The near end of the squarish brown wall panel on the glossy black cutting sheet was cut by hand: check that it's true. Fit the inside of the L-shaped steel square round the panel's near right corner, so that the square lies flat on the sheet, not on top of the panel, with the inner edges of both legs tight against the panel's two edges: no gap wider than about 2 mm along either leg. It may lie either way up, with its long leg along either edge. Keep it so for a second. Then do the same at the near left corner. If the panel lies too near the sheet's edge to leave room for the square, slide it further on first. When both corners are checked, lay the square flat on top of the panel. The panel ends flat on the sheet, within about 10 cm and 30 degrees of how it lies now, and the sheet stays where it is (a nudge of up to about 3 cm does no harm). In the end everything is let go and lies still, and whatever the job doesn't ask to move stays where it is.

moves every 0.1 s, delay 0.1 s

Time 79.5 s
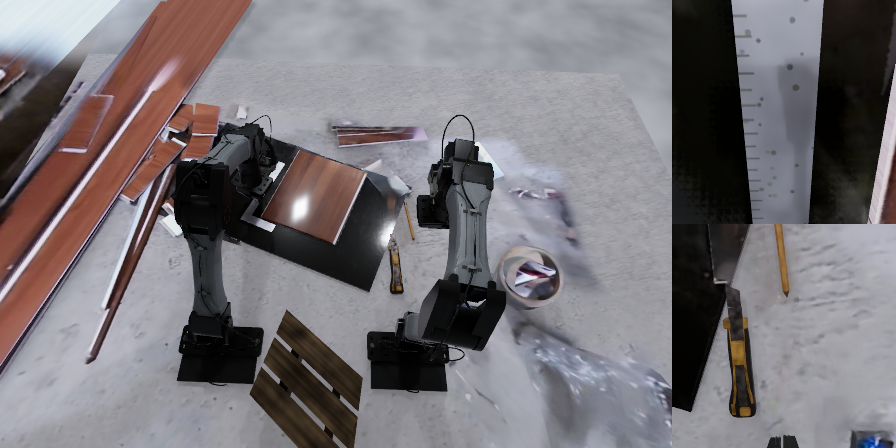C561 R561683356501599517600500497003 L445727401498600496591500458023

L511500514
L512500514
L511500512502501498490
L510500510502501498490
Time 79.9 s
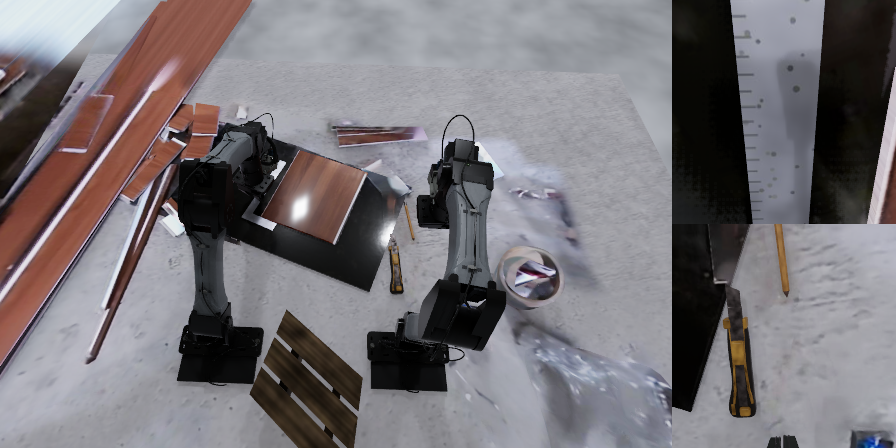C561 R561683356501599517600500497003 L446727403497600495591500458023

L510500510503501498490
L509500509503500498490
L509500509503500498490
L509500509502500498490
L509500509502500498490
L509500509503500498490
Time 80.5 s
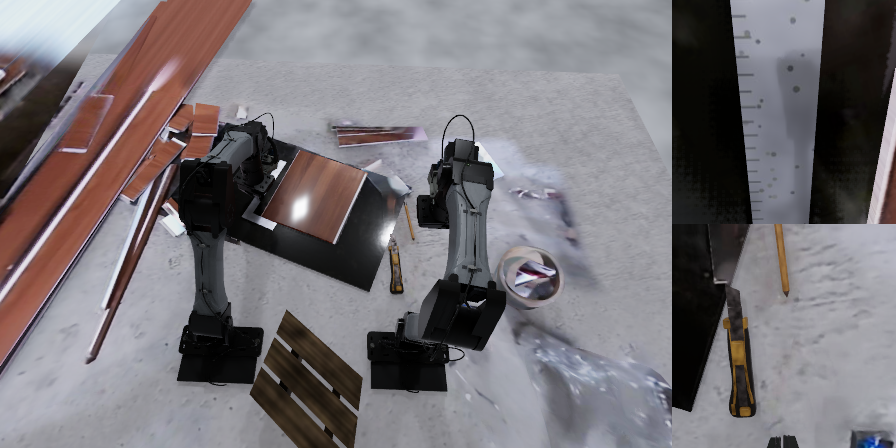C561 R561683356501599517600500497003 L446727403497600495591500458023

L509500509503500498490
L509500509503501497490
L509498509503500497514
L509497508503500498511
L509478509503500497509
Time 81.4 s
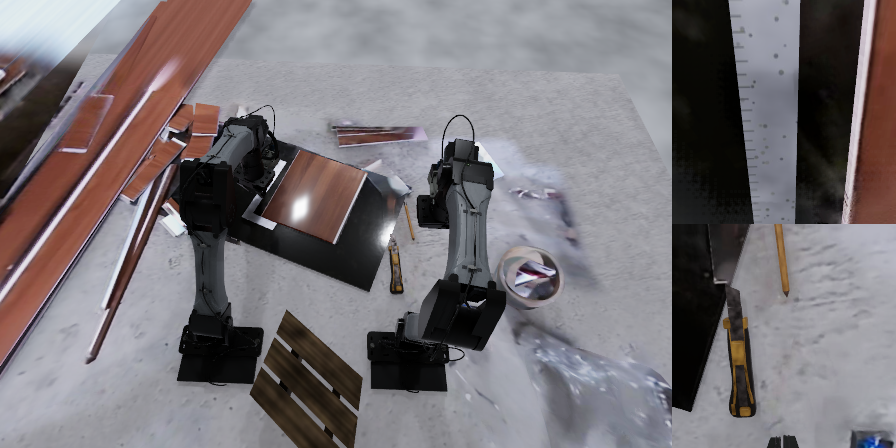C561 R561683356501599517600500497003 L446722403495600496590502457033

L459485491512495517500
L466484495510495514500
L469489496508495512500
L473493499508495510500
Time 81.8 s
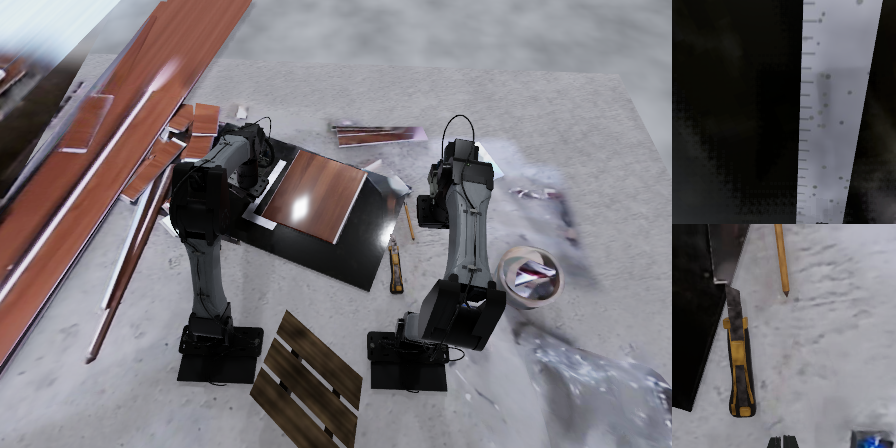C561 R561683356501599517600500497003 L438723399482598502589517459033

L476494499507496508500
L481494501507496506500
L484496501505497505500
L485499500504497504500
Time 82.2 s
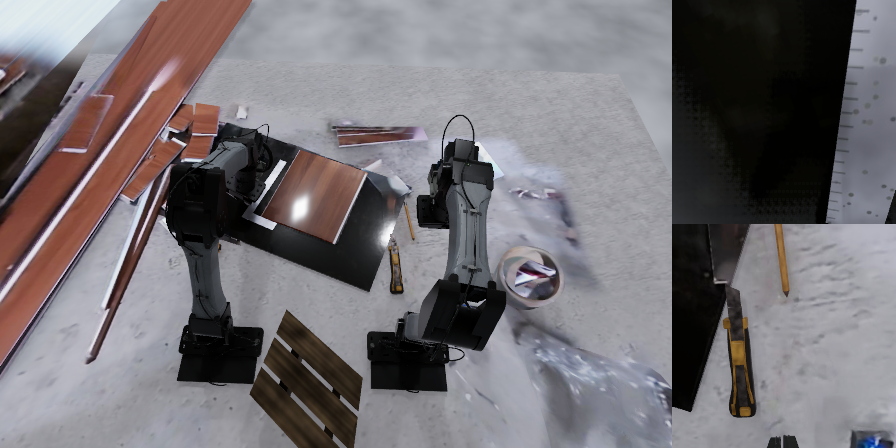C561 R561683356501599517600500497003 L435726399477597506589523460033

L487498500503497503500
L487501500502497503500
L487504500502497503500
L487507500501497503500
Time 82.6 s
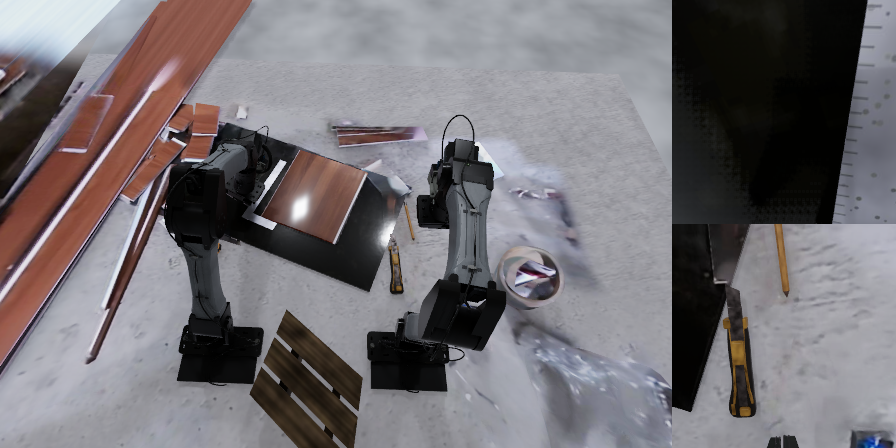C561 R561683356501599517600500497003 L435726399477597507589524460033

L487508500501497503500
L487508500501497503500
L487508500501497503500
L487508500500497503500
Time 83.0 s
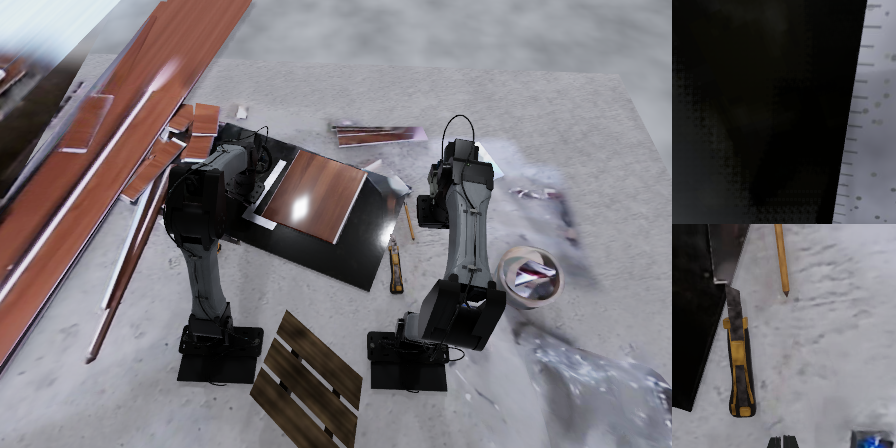C561 R561683356501599517600500497003 L435726399477597508589524461033

L487508500500497503500
L487508500500497503500
L487508500500497503500
L487508500500497503500
L487508500500497503500
L483505502500497503500
L479501503500497503500
L479502504500497503500
L480503504500497503500
L488503502500496504500
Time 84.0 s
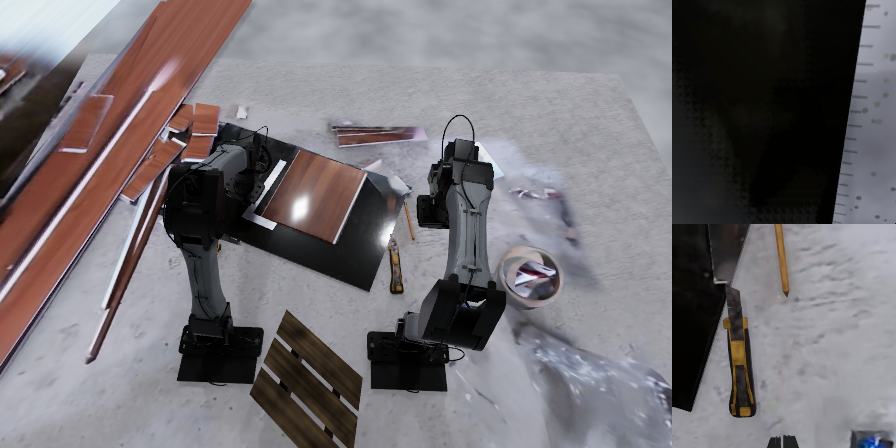C561 R561683356501599517600500497003 L435726399479597508589523460033

L497504500500496504500
L504504501501496504500
L511504501500496504500
L516504501500497503500
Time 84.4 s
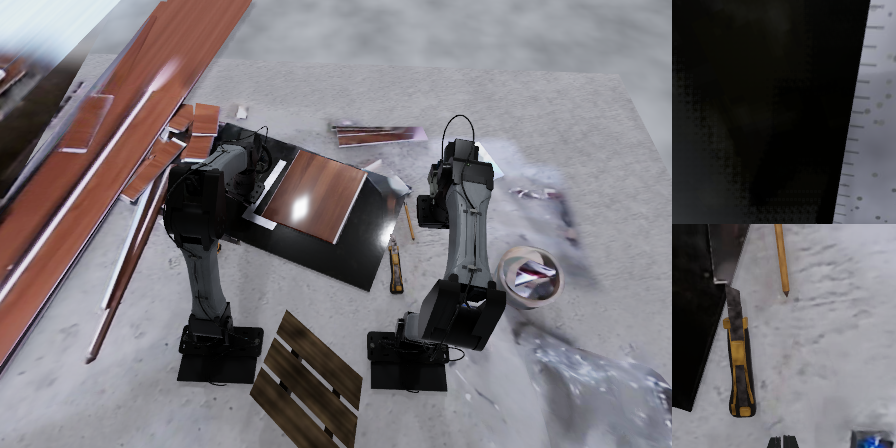C561 R561683356501599517600500497003 L435725399475596508589526462033

L523504501
L528504501
L532505501500499496500
L533505501500499494500
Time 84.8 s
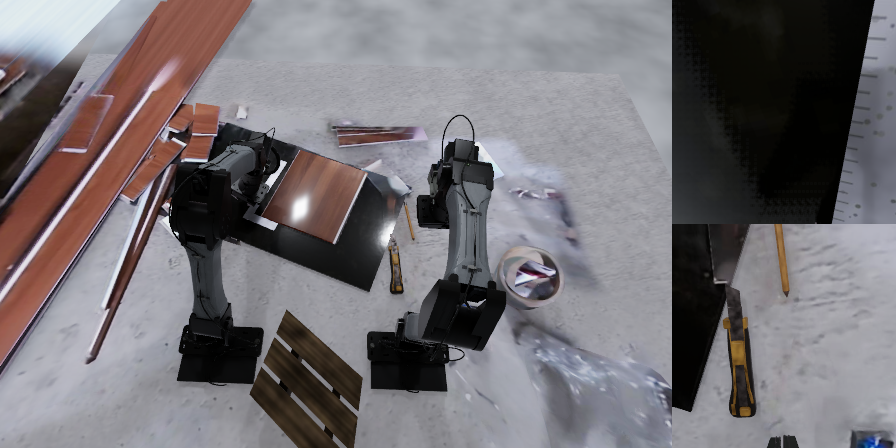C561 R561683356501599517600500497003 L438725399468594509587533464032

L528505501499499493500
L526505501499499493500
L526505501499500493500
L528505501499500493500
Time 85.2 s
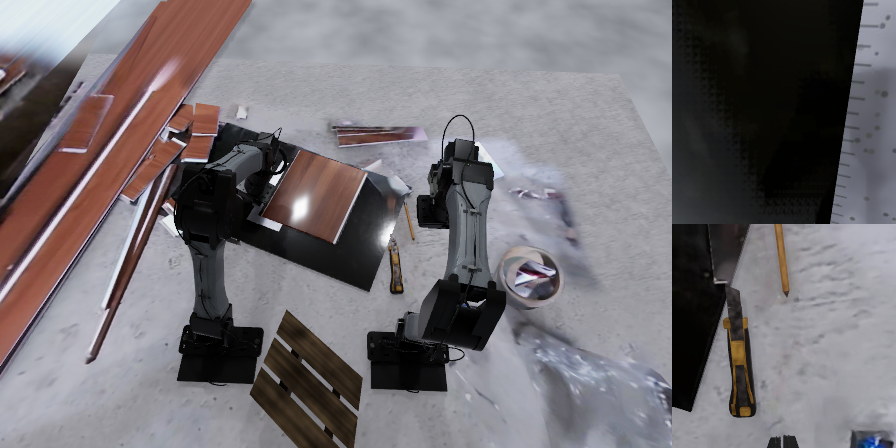C561 R561683356501599517600500497003 L440725399467594509587534465032

L529505501499501492500
L529505500499501492500
L528505500499501492500
L525505500499501492500
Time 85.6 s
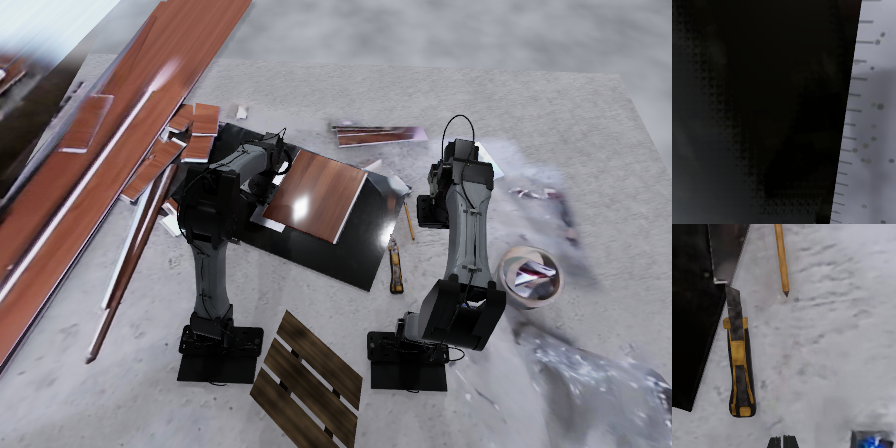C561 R561683356501599517600500497003 L443725399467594509587534465032

L522505500499500492500
L520505500498500492500
L521505500498501492500
L520505500498501492500
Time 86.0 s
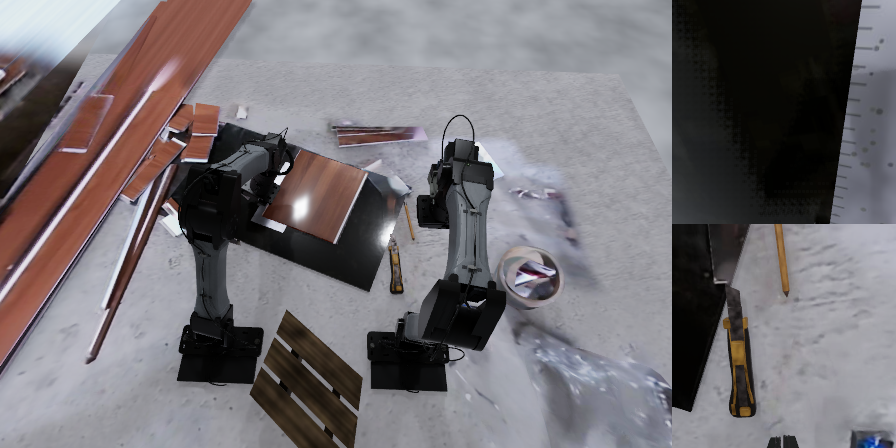C561 R561683356501599517600500497003 L443725399466594509587534465032

L520505500499501492500
L521505500499501492500
L521505500499501492500
L516500501499501492500
L512494501499501492500
L510477500499501492500
L509460500499501492500
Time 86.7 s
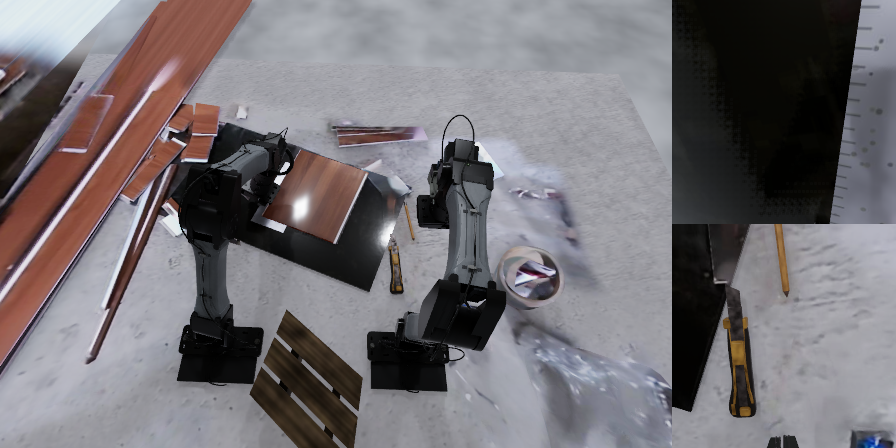C561 R561683356501599517600500497003 L444725398468594506588532464032

L514448495500500486500
L519439493502500480500
L524446487503500478500
L524456488505499479500
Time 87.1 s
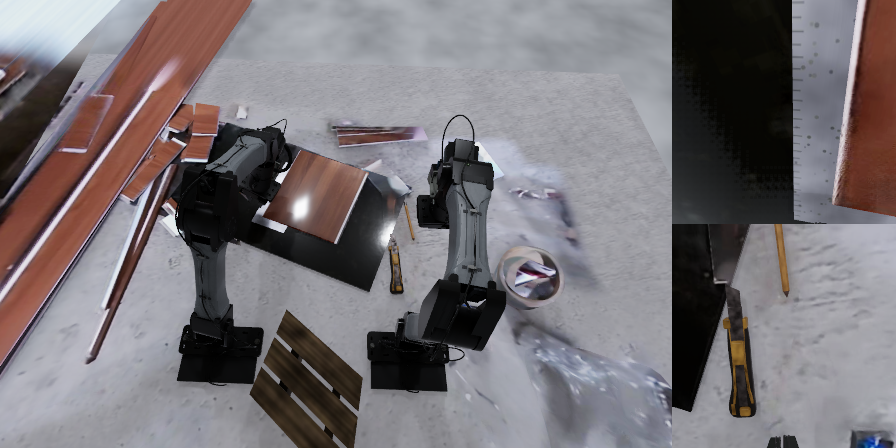C561 R561683356501599517600500497003 L449714391480598497590518461032

L521468487503499482500
L517478483501499485500
L512484485500499489500
L509489488501499492500
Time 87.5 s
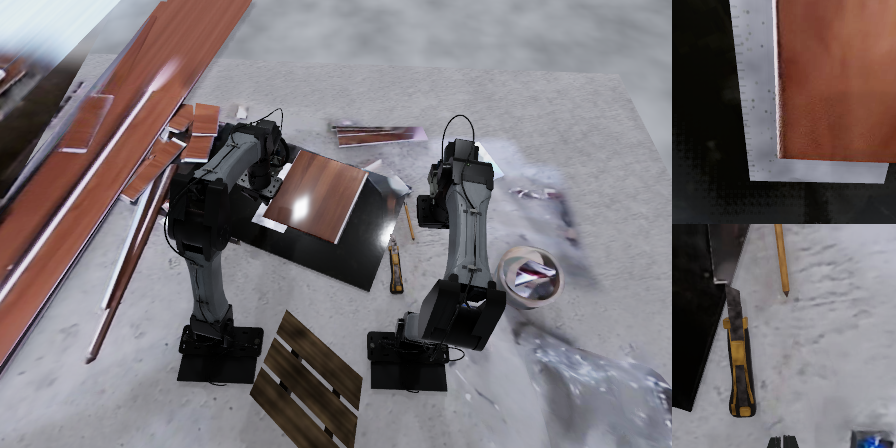C561 R561683356501599517600500497003 L454710387493600497592505462032

L508491491502499494500
L506492492503499495500
L506491495504499495500
L506490497505498496500
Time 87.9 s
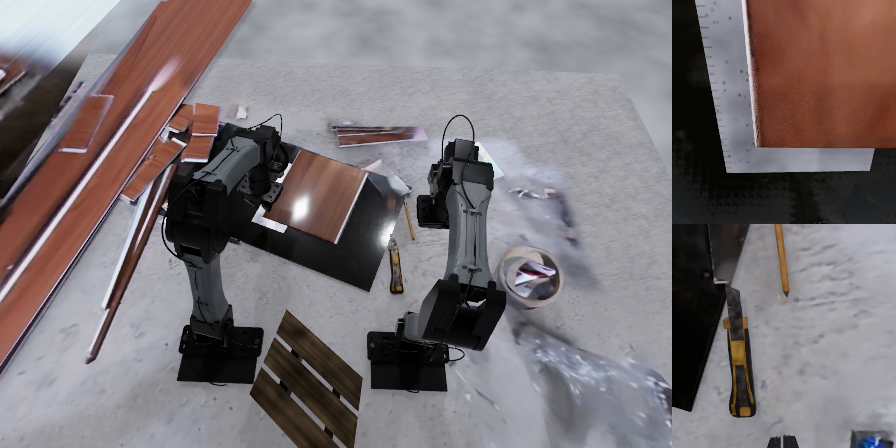C561 R561683356501599517600500497003 L454712384495600493592502462032

L506491497505498496500
L507491496505499496500
L507489497504499496500
L506486500504499497500
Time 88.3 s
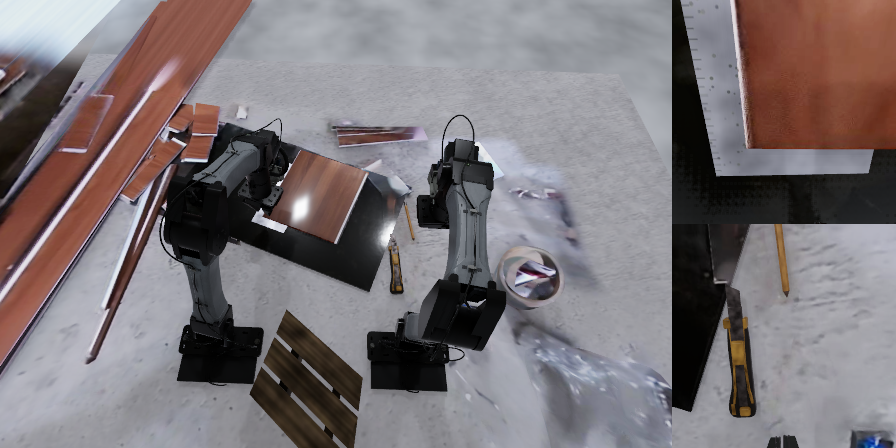C561 R561683356501599517600500497003 L455714382496600493593501462032

L505485502505499497500
L505485502505499497500
L505485502505499497500
L505485502505499497500
L505485502505499497500
L504485502505499497500
L504488502504499497500
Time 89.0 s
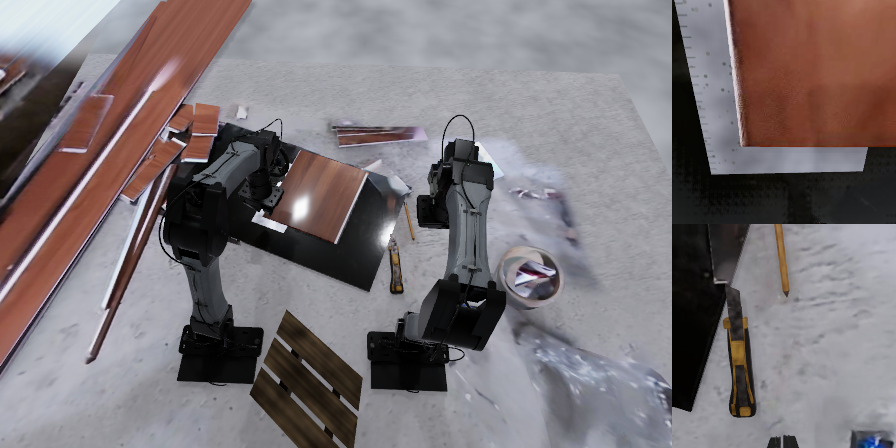C561 R561683356501599517600500497003 L456712382498600495593500463032

L502493501
L502497501
L501498501
L501498501
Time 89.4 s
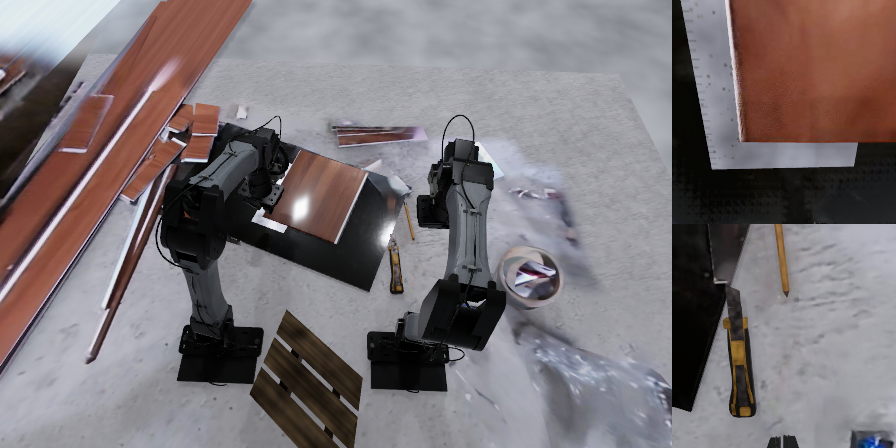C561 R561683356501599517600500497003 L456711382499600497593500463032

L501498501
L501498501
L501498500
L501498500
L500498500
L500498500
L500498500
L500498500
L500498500
L500498500
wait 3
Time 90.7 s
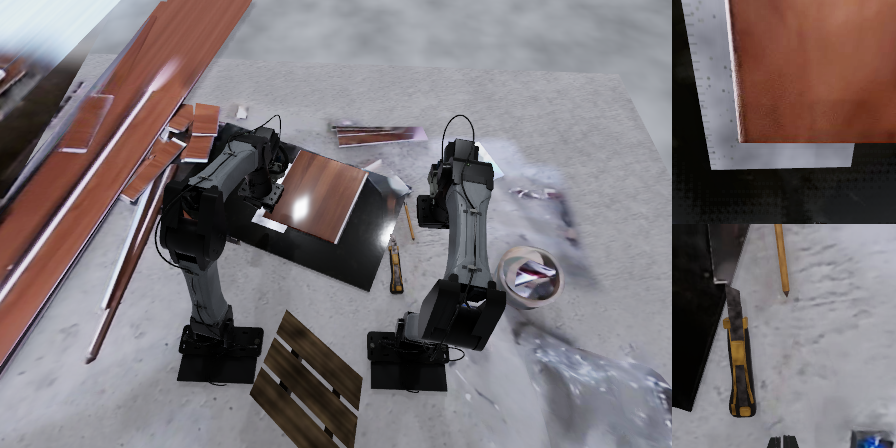C561 R561683356501599517600500497003 L456710382500600497593500463032

hold
L511506492499500499474
L523511484499500497474
L523510484498500497489
L525512482497499496500
